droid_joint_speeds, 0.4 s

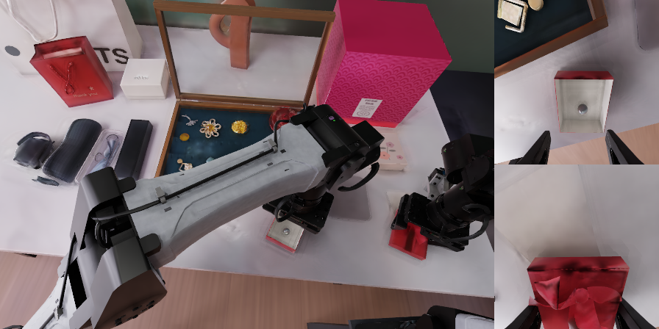R joints -17 82 41 -50 1 14, 194 -369 19, -2 0 -100, -51 -86 1, 67. L joints -62 140 133 -84 0 -32, 220 -105 72, -1 2 -100, -50 -87 -1, 56. Camera 55 -1 553, 51 -5 -86, -5 -100 3

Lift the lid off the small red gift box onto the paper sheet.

[0.00, 0.00, 0.00, 0.00, 0.00, 0.00, 0.41, 0.00, 0.00, 0.00, 0.00, 0.00, 0.00, 0.41]
